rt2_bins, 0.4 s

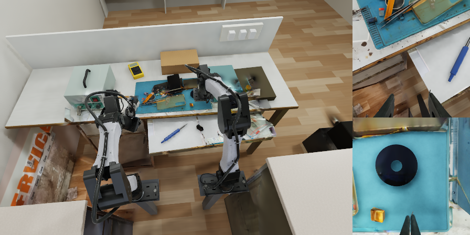R 448 -160 99, 35 0 -94, -3 -100 -1, 0. L 294 189 162, 51 -27 -82, -45 -89 1, 41. Camera -192 17 910, 55 -3 -84, -9 -100 -2

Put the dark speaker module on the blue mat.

0 128 128 127 128 128 127 255 128 128 128 128 128 128 139
